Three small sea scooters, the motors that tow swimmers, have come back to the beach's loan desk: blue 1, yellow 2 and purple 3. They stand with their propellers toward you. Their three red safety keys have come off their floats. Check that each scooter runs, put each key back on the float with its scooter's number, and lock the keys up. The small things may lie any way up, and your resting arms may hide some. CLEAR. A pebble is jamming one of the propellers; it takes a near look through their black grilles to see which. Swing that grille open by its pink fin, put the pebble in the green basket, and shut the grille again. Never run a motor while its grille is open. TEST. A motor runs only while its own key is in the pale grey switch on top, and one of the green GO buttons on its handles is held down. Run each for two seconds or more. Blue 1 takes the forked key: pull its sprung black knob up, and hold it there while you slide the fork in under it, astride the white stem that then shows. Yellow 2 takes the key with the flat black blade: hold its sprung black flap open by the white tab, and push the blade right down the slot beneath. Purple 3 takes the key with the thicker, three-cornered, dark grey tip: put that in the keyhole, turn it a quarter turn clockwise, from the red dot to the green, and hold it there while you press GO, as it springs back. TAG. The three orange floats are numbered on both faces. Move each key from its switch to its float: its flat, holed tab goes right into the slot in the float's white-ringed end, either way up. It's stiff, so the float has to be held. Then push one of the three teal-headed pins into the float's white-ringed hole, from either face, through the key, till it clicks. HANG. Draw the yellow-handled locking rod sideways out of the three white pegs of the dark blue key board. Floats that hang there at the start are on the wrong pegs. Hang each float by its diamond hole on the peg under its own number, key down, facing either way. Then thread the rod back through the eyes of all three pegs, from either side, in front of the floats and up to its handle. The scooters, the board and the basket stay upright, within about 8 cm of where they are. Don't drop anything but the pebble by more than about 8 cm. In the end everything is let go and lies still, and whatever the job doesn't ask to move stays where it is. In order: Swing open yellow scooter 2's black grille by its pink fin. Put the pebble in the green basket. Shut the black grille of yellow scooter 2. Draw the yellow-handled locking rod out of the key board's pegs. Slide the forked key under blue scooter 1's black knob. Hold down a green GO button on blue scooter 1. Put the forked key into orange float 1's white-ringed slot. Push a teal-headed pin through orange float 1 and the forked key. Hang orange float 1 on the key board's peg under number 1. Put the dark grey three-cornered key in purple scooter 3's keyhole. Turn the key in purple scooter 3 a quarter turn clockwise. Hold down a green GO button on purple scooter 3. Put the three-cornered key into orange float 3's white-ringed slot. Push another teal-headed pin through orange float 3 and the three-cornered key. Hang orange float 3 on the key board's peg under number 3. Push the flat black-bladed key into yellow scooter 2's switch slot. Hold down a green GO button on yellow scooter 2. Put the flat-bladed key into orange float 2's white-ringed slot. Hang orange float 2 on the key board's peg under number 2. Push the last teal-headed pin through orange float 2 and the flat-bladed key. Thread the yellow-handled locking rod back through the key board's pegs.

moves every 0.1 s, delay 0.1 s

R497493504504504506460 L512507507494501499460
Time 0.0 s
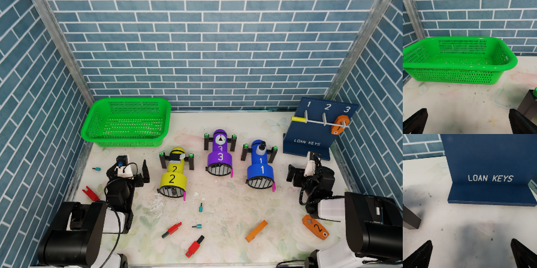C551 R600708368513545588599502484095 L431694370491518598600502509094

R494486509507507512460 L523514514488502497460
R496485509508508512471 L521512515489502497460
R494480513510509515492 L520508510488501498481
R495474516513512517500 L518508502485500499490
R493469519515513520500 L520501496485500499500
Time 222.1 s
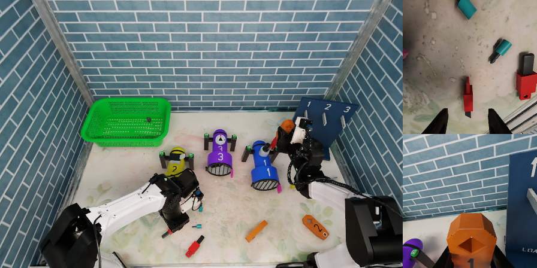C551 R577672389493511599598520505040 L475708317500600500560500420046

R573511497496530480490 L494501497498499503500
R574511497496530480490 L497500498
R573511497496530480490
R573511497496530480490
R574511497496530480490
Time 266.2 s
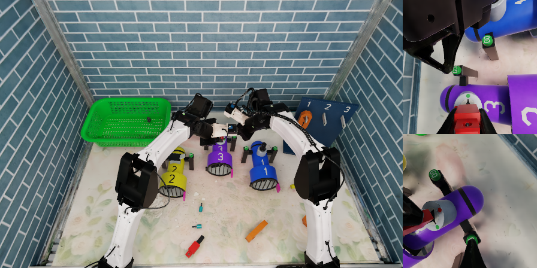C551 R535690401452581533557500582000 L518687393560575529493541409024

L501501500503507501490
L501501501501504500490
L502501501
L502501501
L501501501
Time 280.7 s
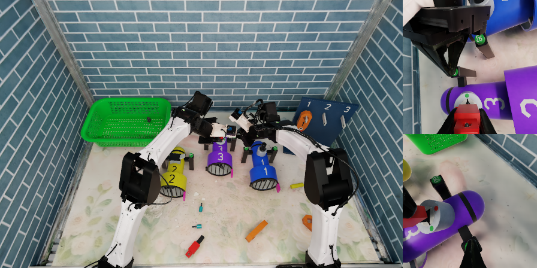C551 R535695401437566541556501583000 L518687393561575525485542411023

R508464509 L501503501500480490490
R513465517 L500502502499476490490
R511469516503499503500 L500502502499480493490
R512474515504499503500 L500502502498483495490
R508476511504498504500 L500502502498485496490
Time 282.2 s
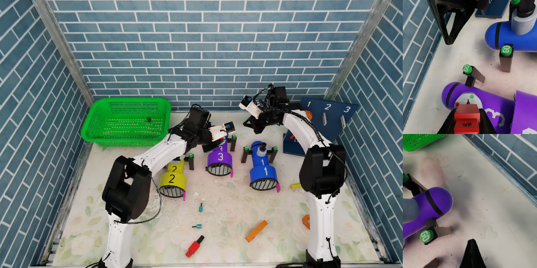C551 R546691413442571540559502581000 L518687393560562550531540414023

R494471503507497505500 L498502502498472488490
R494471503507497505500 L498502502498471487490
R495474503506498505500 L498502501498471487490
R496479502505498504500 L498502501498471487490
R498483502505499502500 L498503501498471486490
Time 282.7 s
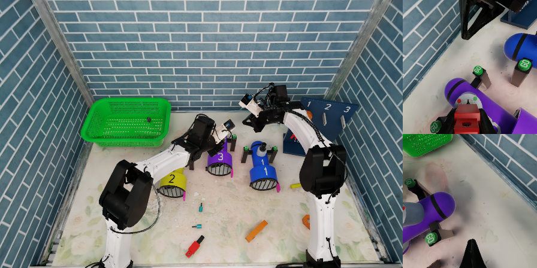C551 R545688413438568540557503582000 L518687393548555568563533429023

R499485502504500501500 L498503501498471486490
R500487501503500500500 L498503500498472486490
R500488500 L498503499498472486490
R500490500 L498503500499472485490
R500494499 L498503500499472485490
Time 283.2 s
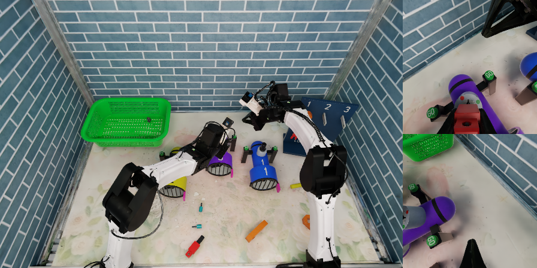C551 R545685414437566542556501583000 L518687393531551580586522453023

R500498499 L498503500499473485490
R500502499 L498503500499473485490
R500504498 L498503500498473485490
R501504499 L498503500498473484490
R501504499 L498503500498481488490
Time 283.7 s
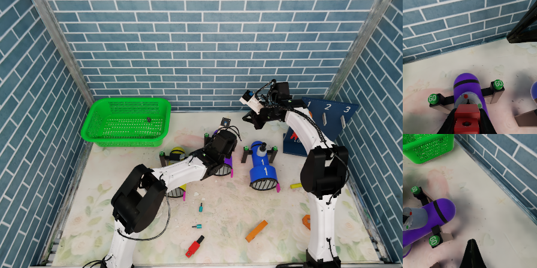C551 R545683414437566542556500583000 L518687393510547587598509484023

R501503499 L498503500499488492490
R500503500 L499503500499495494490
R500503500 L500503499498497496490
R500503500 L500502499498498497490
R501503500 L501502499498499498490
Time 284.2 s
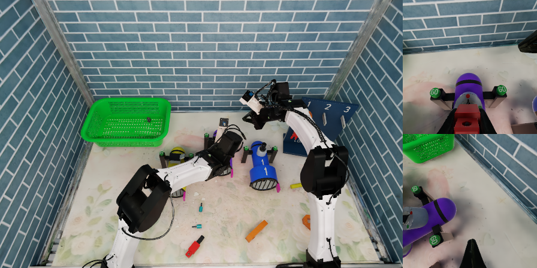C551 R545683414437566542556501583000 L518687392505547588600503493023

R501502500 L500503499
R501503500 L500503499
R500502500 L501503499
R500502500 L501503499
R500502500 L501503499
R501502500 L500503499
R501502500 L500503499
R500502500 L501503499
R500502500 L501503498
L501502498
L501503499
L500503499
L500503499
L501503499
L501503498
L501503498
L501503499
L500503499
L500503499
L496494498500497498490
L493486497502495497490
L491481496502494497490
L489476494502494497490
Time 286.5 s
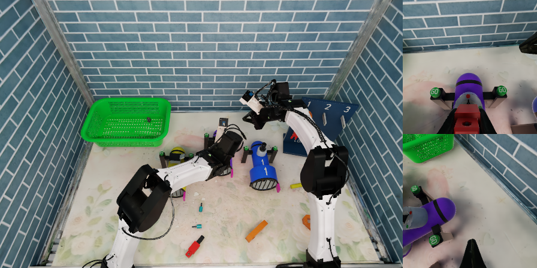C551 R545683414438566542556501583000 L518687393504547588600503494023

L491475493502495498490
L492474491501497499490
L494474490
L496475489500499500490
L497475489500500499490
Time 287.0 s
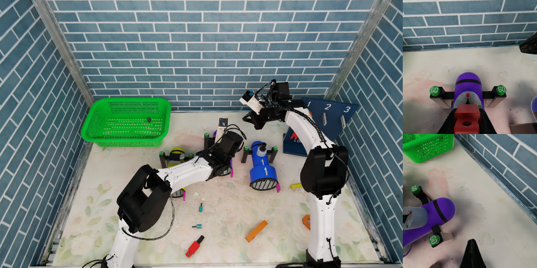C551 R545683414438566542556501583000 L518687392504547588600502494023

L498476489499501499490
L498477489
L498476489
L497477489
L497477489
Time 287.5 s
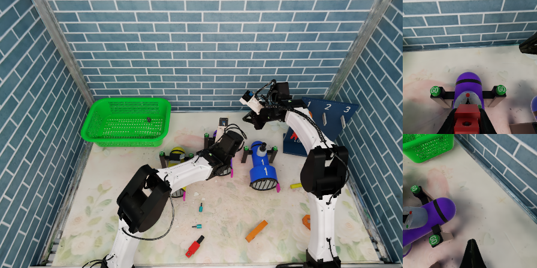C551 R545684414438566542556501583000 L518687392504548588600502494023

L497477489
L497477489
L497478490
L498484492
L499492496
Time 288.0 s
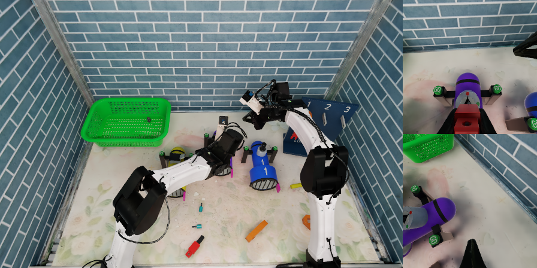C551 R545684414438566542556501583000 L519682390506548587600501492023

L495500502
L493503505500497501490
L495503504
L496502504
L496502504
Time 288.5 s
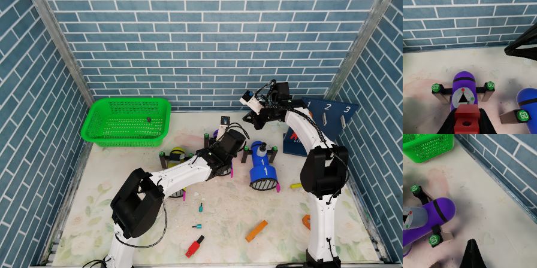C551 R545684414438566542556501583000 L520681388508549587600500491023

L496501504
L496501504
L498502503
L499503502
L501503501
L501503501
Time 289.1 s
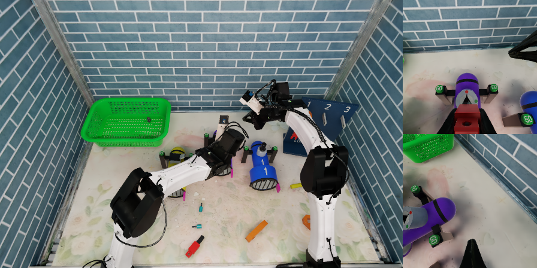C551 R545684414438566542556501583000 L518680388506548587600501493023

L502503501
L502503501
L502503501
L501502500
hold
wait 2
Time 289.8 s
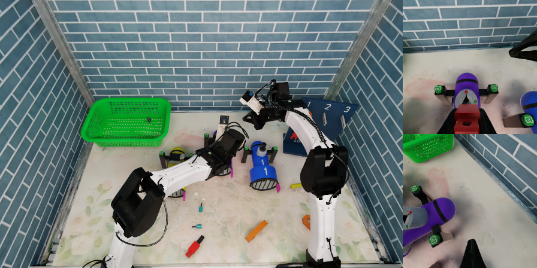C551 R545684414438566542556501583000 L519681389506548587600501493023

R491485486503497505540 L496486498498502498490
R481468473507494511540 L492472496496503496490
R476450460510491515529 L487457492491507492490
R473422460517490520505 L482443487487511488490
R476423476518492517500 L486450485490510489490
R474427474518491518500 L487451480488512488490
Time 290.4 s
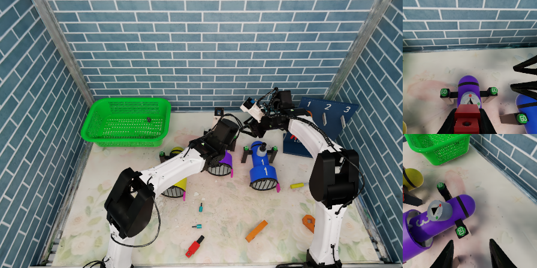C551 R542680402430559539552505586043 L515671390512553584599494490023

R474437470515490518500 L489461475484514488490
R471441463514489520500 L491463476481517486490
R467431463516488522500 L489456478481518484490
R465422469520488523500 L493451480482519481490
R474435480517491518500 L499466478486516486490
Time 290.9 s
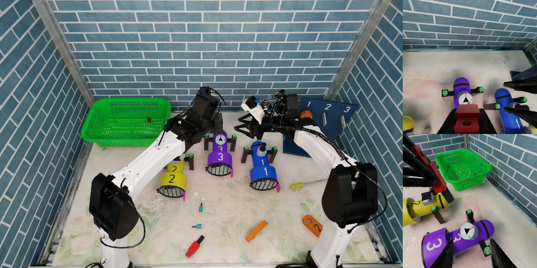C551 R533665391416538538542502591044 L509653390531560573595474481023

R475437482517491517500 L503472479485516486490
R475438479516491518500 L504480480483518486490
R471434471517489520500 L502472483482519483490
R478441475515491516500 L499484485485515487490
R488451482512494511500 L503500482487511493490
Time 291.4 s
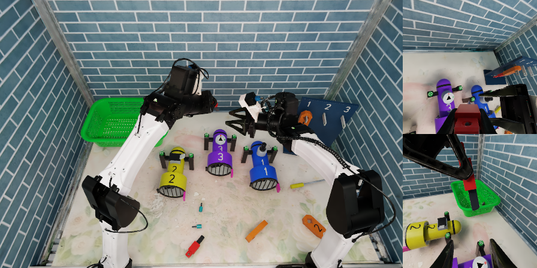C551 R522650385407516533533496594044 L506634391554557562583453472023

R497463490509497507500 L508514479488509498490
R499473492506498504500 L510513483491507499490
R499477492505499503500 L509509486494506499490
R500479493505499503500 L508506488496505499490
R500480494504499503500 L506505490496504500490
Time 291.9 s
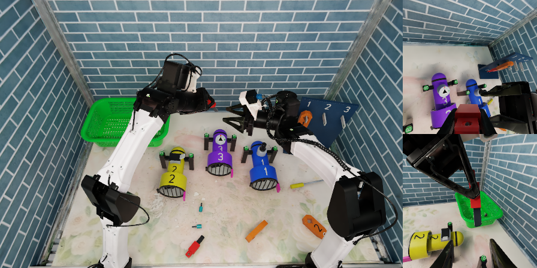C551 R520644384405508531530492595044 L505635388559559555580447471023

R500485495504499502500 L504504493497503500490
R499493498 L501502496
R499498500
hold
hold
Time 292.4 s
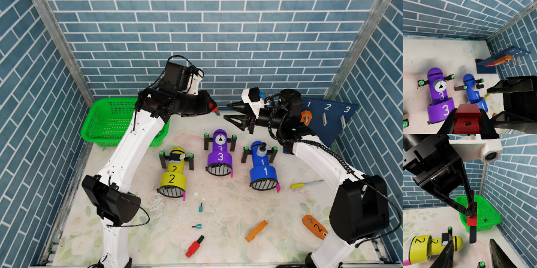C551 R520640382405505530530489595044 L507636386561561551579446471023

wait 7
R500502501
R500502501
R500502501
R500502501
R500502501
hold
R493502504499501500500
R487503507
R488503507
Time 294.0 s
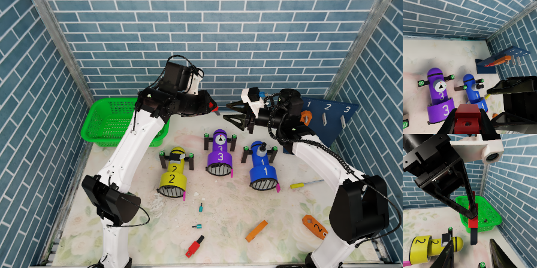C551 R519639382405505530529488595044 L507636386561561551579446470023

R487507509497501500500
R489510510496501500500
R488509510496501500500
R491508508497501500500
R493507507497501500500
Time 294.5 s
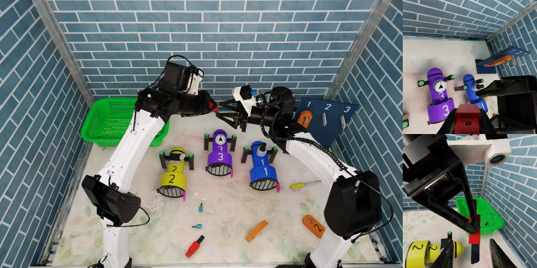C551 R514639384404505529528489595044 L507636386561561551579446470023

R493507507497501500500
R492507507
R491508507
R491508507
R494508507
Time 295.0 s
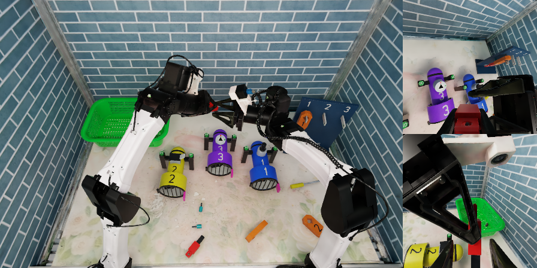C551 R511639385404504529528489595044 L507636386561561551579446470023

R497507506
R499508505
R499508504
R499507504
R499508504
R499507504
R499505503
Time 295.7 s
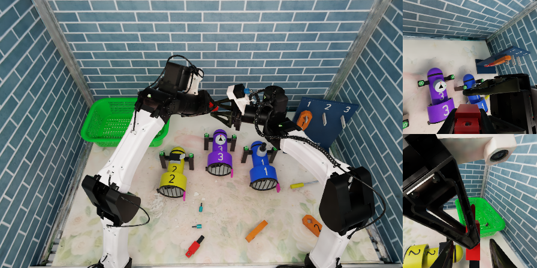C551 R510640386405505530529490595044 L507636386561561551579446470023

hold
hold
hold
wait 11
R500499499501500500460
R500499499501500500460
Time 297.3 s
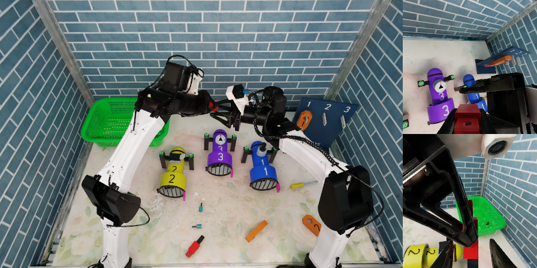C551 R510641386405506530529492595033 L507636386561561551579446470023

R500499499501500500478
R501499500500501500488
R501499500500500500488
R501500500500500500488
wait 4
L500501500500500500528
L500501500500500500528
L500501500500500500524
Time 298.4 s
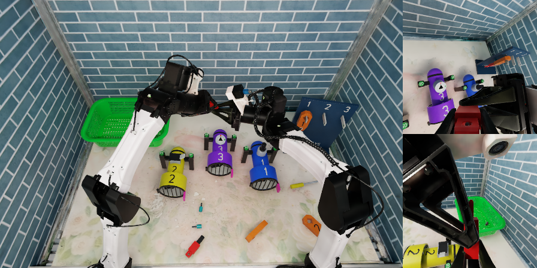C551 R510641386405505530529491595013 L507636386561561551579446470038

hold
hold
hold
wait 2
L493495493
L486487487
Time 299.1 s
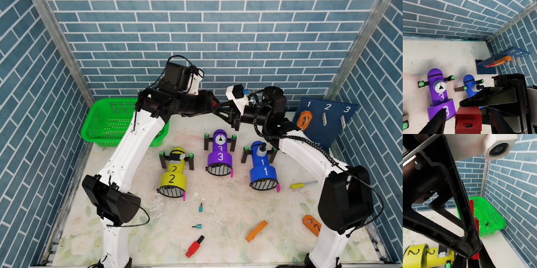C551 R510641386405505530529491595013 L507636386561561551579446470050

L481479480
L477471472
L482467462502502501500
L490468454503504502500
L497476458502504502500
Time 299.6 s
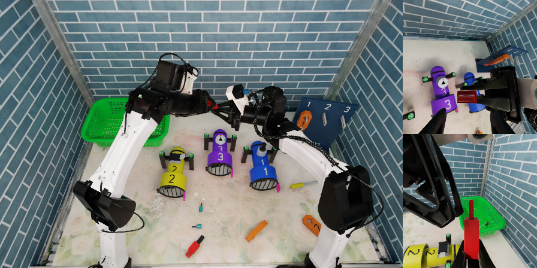C551 R510641386405505530529491595013 L502630381560560552579447470050

R505489494503501500490 L503485456502505503500
R511478489506501501490 L508492455501505504500
R516469483509501502490 L509495453501505506500
R519461477512501502490 L511496454503505506500
R521459474514502502490 L510500455503505507500
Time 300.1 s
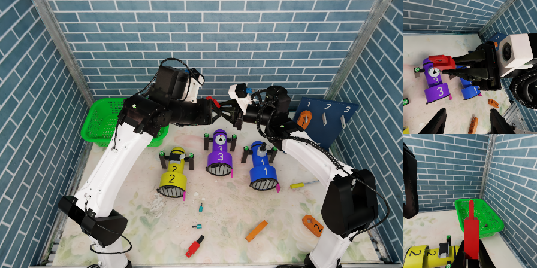C551 R512636384405503531530488595013 L507625365563561549578451461050

R520460473514501502490 L510505457503504507500
R514474480511500501490 L505502472503502505500
R515477480511500501490 L507507476503502505500
R516479478512501500490 L510510477503503505500
R519476473513501500490 L514516473503505507500
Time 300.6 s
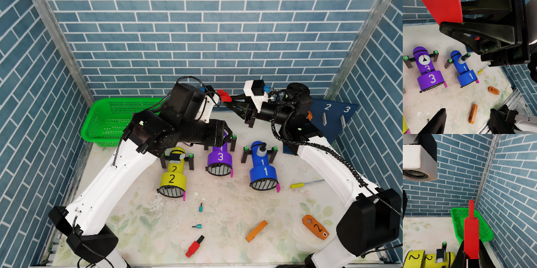C551 R519622375406496533533474591013 L513630350561566544579458454050

R515477477512500501490 L511508478504504504500
R516476475514500501490 L511508482504503504500
R516480474514501501490 L511511482505503504500
R519482471515502500490 L515516479505504505500
R514484477513501500490 L511511483504503503500
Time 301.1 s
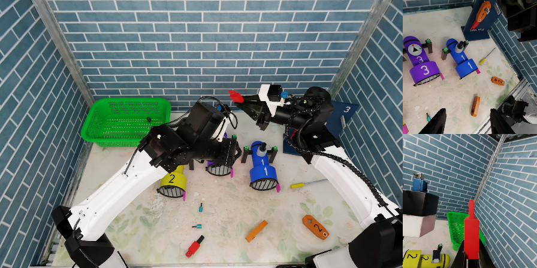C551 R525613366406490533535462586013 L520639341558571540578465448050

R514483476515501500490 L511511487504503503500
R515487477515502500490 L512513488504503503500
R517491475515503499490 L515521484504504504500
R513491480513502499490 L512515486504503503500
R512490479514502499490 L512516487504503503500
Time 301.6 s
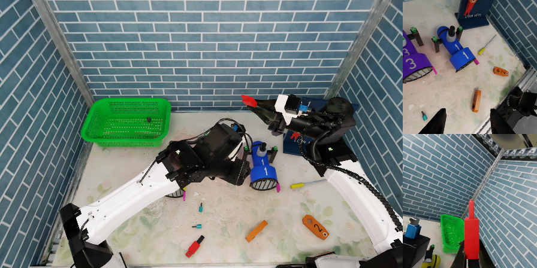C551 R531607357407483534538448577013 L526649333556575537576472441050

R512494480515502499490 L513517489504502503500
R514498478515503499490 L515525486504503505500
R511497483513502499490 L511519489503502504500
R510496482514502499490 L512523490503502504500
R510498483515503499490 L513529491503502505500
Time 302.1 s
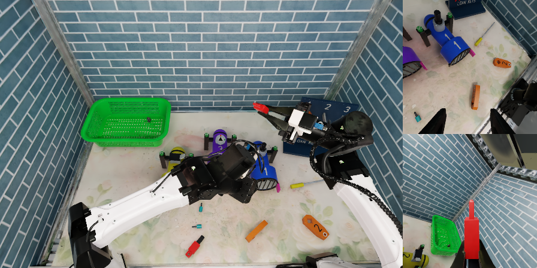C551 R536603349408477533539435565013 L531657326554576535573477436050

R511502482515504499490 L515538488503503507500
R508501486512503499490 L512530490502502506500
R508500485514503499490 L511530490502502506500
R509503486514503498490 L510530491503502505500
R510507485515504498490 L511537487503502506500
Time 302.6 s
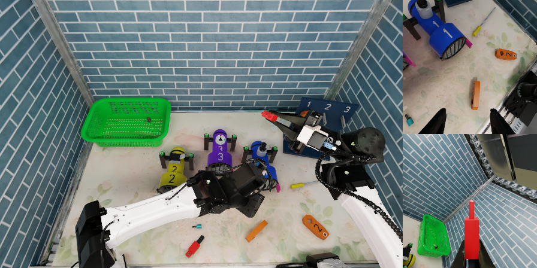C551 R540602343409472532541425552013 L536669321551579534571483432050

R507505489512503498490 L509531490502502506500
R507505489513503498490 L507532490502502506500
R507508490514504498490 L506532491503502505500
R509512489515505498490 L506539487503502507500
R506509491512504498490 L505533489502502506500
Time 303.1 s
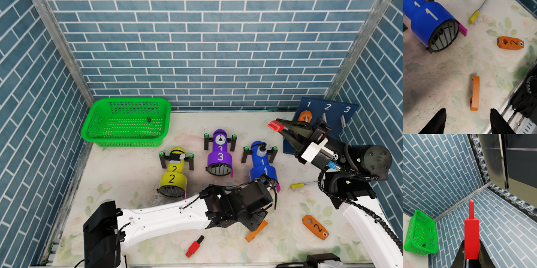C551 R543604338410469531541417537013 L539682316547582533569489428050

R506510492513504498490 L504533489502502506500
R506514493514505498490 L502534490503501506500
R507519494514505497490 L502538489503501506500
R506515495511504498490 L501533490503501506500
R505513495511504498490 L499529492502501505500
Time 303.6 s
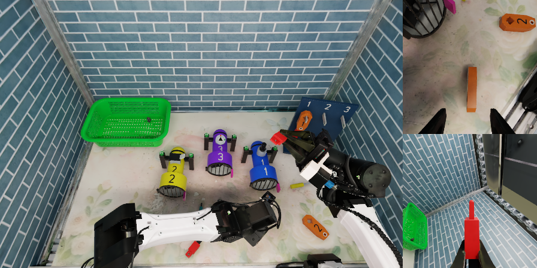C551 R545609334410467530540411520013 L540696309542585532566496425050

R504513496510504498490 L498522495503500504500
R504515498508504498490 L498521495503500504500
R504514500507503498490 L497522495502500505500
R504512501505503499490 L497520496502500505500
R503511501504503499490 L496517498502499504500
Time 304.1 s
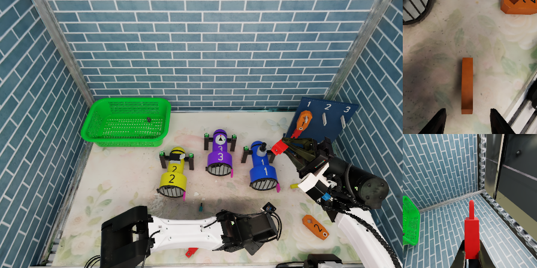C551 R547613331411465528538408507013 L540704306540586532564499423050

R502511503502502499490 L496515498502499504500
R502511504501502499490 L496514498501499504500
R503511504501502500490 L496514498501499504500
R503512505501503500490 L494515498501499504500
R502510506 L494513498501499504500
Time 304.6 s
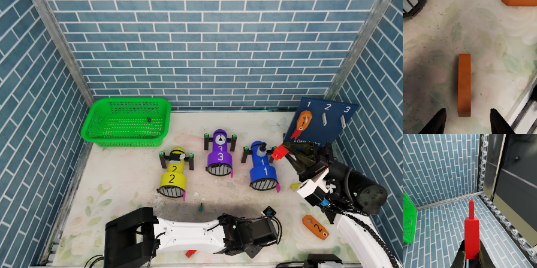C551 R548615330411464527537407500013 L540707305539586533563501423050

R502508507 L495511499501499504500
R502506507497502500490 L496508500501499503500
R502506507497501500490 L496507501501499503500
R501506508496501500490 L495507501501499503500
R501506507496501500490 L495507501501499504500
